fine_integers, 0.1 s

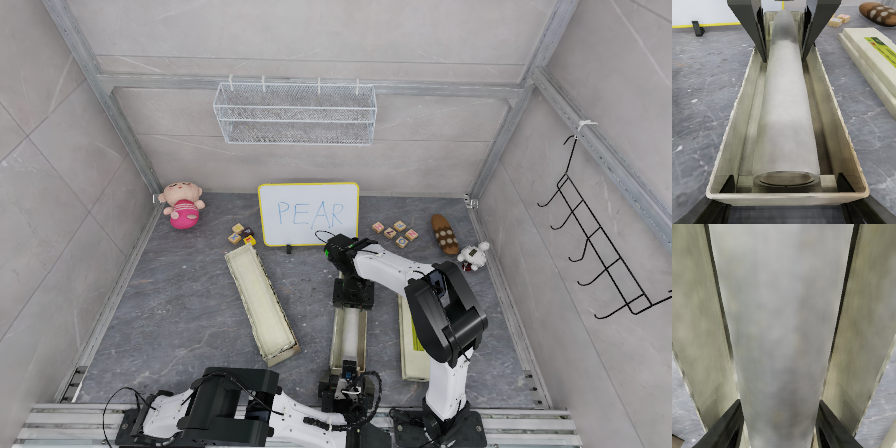R 277 -114 46, -1 0 -100, -9 -100 0, 50. L 116 -100 27, 91 -8 -41, -9 -100 0, 79. Camera -119 -53 869, 64 -2 -77, 0 -100 2
27721,-11422,4593,31369,-1457,-143,4968,11578,-9964,2696,25937,-1248,16813,7950

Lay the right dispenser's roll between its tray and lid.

27795,-11390,4702,31365,-1455,-178,4960,11525,-9868,2504,26047,-1312,16750,7081
